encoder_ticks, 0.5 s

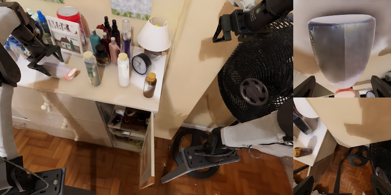R joints -13 77 99 -84 -7 -12, 277 -351 309, 47 1 -88, 2 -100 0, 92. L joints 4 154 149 -92 19 -55, 481 287 44, -9 -33 -94, 86 -50 9, 92. Camera -82 5 557, 55 -18 -82, -18 -98 9
1905,2927,3174,1090,1973,1909,92,2090,3795,3738,1003,2259,1428,92

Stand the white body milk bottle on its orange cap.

1905,2927,3174,1090,1973,1909,92,2081,3776,3641,1077,2264,1411,92
